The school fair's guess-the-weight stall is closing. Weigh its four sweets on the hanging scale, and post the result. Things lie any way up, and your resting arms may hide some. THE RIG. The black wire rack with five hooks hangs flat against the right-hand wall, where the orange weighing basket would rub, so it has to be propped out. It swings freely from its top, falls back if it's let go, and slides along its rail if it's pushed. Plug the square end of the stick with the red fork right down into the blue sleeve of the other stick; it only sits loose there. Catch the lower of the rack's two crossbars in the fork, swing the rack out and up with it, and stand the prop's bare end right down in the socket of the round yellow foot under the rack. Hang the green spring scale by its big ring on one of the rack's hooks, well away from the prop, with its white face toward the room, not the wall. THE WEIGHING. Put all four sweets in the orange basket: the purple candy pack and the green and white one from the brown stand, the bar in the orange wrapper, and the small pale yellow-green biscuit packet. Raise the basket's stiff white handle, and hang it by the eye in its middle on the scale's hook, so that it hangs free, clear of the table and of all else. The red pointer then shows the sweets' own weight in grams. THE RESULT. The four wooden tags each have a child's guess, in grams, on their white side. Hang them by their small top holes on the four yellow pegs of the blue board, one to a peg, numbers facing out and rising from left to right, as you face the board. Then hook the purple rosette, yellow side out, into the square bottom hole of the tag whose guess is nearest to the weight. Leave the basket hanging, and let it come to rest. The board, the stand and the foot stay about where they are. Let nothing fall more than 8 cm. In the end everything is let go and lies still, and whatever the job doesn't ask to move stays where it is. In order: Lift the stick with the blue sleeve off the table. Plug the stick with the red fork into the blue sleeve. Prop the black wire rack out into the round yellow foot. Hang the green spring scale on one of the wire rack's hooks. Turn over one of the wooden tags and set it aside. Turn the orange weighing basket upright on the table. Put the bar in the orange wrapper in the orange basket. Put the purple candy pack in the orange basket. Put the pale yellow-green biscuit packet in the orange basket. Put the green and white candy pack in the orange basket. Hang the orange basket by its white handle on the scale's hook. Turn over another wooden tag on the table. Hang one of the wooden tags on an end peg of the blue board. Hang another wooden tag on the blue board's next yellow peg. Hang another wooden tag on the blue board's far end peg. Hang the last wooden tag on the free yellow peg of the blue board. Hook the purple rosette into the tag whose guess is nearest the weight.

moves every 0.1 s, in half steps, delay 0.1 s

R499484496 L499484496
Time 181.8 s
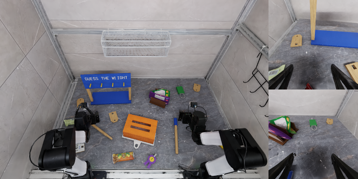C550 R591703376507542591600498494092 L430707375489550586599499513092

R498470491 L499468489
R498444485 L502440486
R498424485 L502420484
R489428487496498501500 L509422490494502498500
R482440491487496501500 L518432496488504497500
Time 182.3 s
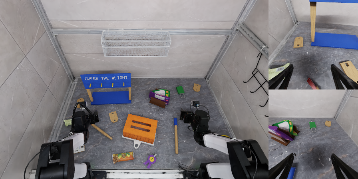C550 R591693374506540591600498494092 L430697372489549586599499513092

R470462490477492502500 L526446496478506496500
R466476487470492503500 L536460491472508497500
R462480480466492503500 L540462482468510496500
R462478473466490503500 L538458475468508496500
R464472464468492504500 L534452464469508498500
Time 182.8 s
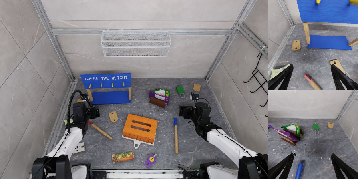C550 R585684373501552586600499500092 L437686373496560580600498506092

R466468456468492504500 L535448455469506498500
R469466446468492504500 L534446443469506500500
R472464441466492503500 L531446436469506500500
R475464429467492501500 L526446424468506502500
R477462422467492501500 L522446415468506502500
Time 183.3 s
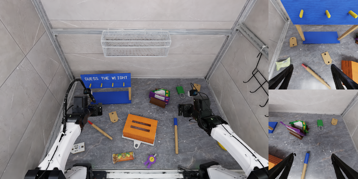C550 R580675367497565576600500504092 L445674365502571570600497500092

R482464412467492501500 L518448408470506504500
R489466410467492500500 L515452403470504504500
R493478424473494499500 L507466417474502504500
R496480420473496499500 L504468416476502506500
R499478417471496499500 L501468411476502506500
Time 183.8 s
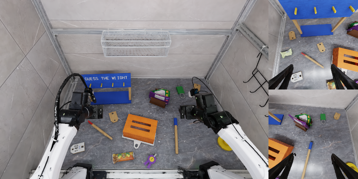C550 R577668354494575565600501509092 L449665352505580560600497496092

R499474425475496500500 L501466419480504505500
R502470422480496499500 L497466425482502506500
R504478421480496499500 L495476433484500506500
R506480423480496499500 L495482439484502504500
R507482436482498499500 L493484448488500505500
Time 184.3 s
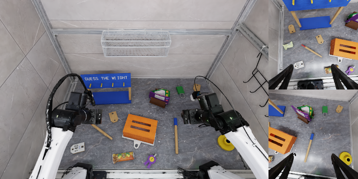C550 R577661343492582556599501512092 L451659341505586551600499492092

R505488443484498498500 L491486463493500504500
R505492452486498498500 L494488476
R504492455488498499500 L494492484
R506490462492498500500 L495490488
R503488466494498500500 L496490493
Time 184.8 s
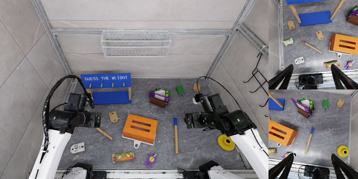C550 R578660336493586551599501513092 L450659337505587548600499492092

R502490468494498500500 L496488493
R502488469494498500500 L495490495
R503490474494498500500 L497494495
R502492478 L497498497
R500496484
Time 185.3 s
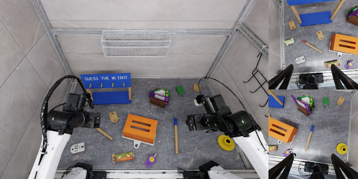C550 R578658333493587548599501513092 L450657336504587549600500492092

R500496485
R499496487
R499496487
R499496489
R500496494
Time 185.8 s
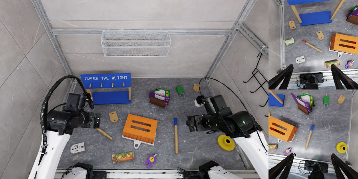C550 R578658331492588548599501514092 L450657336504587549600500492092

hold
hold
hold
hold
R499502502 L499512512495490497460
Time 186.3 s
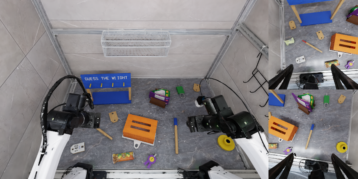C550 R578658331492588547599502514092 L450657336504587549600500492092

R498502501 L498522522491480494460
L497538536487468488468
L494550546483458485489
R494512521492504500460 L491560549481450485494
R490524539484508498460 L490568547481448485500
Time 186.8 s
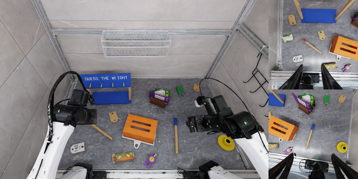C550 R578658331492588547599502514074 L449664342501592540599495509043

R485538558475512500473 L488568536483450487500
R482552570469514500494 L488566530484450490500
R486544560477514502500 L490556522486458492500
R487544557479514503500 L489556518487460493500
R488542555480514505500 L486560515485460494500
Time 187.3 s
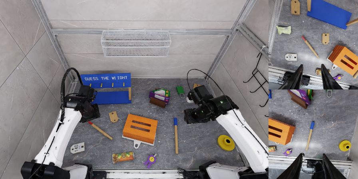C550 R575668341497596528600501507047 L448673349498595531593490536043

R490546555478514505500 L487562511485462494500
R492560554476514504500 L485564510483462495500
R493564550474514504500 L486566507483460495500
R494562546477516502500 L484564504484462498500
R495568544475516502500 L485566500482462497500
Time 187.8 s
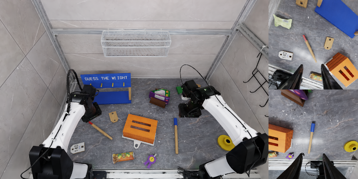C550 R573680352499599512600502498047 L446683353495597523582491556043

R498574539474516504500 L484566498482460497500
R501574535474516504500 L482566497482460497500
R503578528475516502500 L484572492482460499500
R503574519477514502500 L484572490481464501500
R503568511481512501500 L485570486483466502500
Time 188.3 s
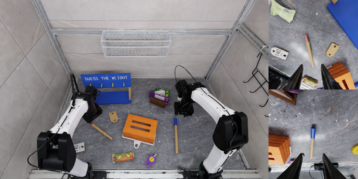C550 R572695359499600496599501489047 L444693356494599514568494573043

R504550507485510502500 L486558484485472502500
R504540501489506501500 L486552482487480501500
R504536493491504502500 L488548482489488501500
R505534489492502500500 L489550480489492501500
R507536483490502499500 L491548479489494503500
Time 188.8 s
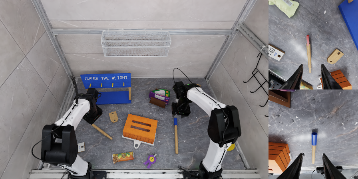C550 R571701362497600495599502485047 L443700357493599511559495580043

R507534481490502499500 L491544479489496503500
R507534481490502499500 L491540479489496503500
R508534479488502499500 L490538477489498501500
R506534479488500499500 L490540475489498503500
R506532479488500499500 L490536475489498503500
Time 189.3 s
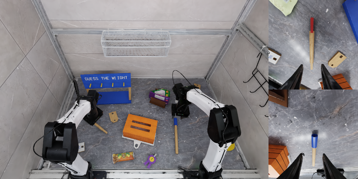C550 R571705362497600494599502485047 L443704358492599512558495581043

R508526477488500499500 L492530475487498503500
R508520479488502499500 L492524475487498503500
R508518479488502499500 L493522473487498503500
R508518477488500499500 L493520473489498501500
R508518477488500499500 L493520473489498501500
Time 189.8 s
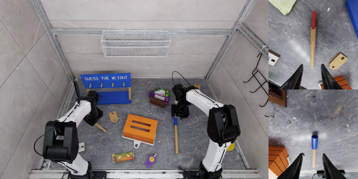C550 R571706362497600494599502485047 L442706358492599511558496581043

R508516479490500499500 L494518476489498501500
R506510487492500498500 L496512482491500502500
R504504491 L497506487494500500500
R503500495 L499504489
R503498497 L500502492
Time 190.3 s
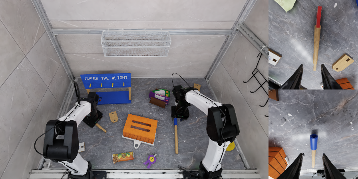C550 R571708360498600490599501485047 L442708356492599507558499582043

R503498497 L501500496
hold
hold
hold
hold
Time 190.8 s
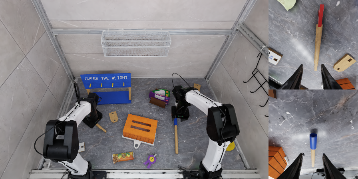C550 R572708359498599489599500485047 L442708355492599506558500582043

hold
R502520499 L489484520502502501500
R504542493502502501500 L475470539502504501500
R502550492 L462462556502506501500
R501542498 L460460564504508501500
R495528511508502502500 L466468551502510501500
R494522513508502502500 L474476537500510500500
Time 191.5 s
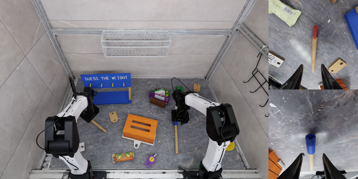C550 R573715357498599488599500484047 L435703364491599508558499582043

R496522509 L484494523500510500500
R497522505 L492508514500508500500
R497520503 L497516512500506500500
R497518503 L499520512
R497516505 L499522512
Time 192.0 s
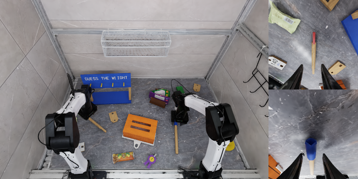C550 R573717357498599489599500484047 L433704365491599506560501580043

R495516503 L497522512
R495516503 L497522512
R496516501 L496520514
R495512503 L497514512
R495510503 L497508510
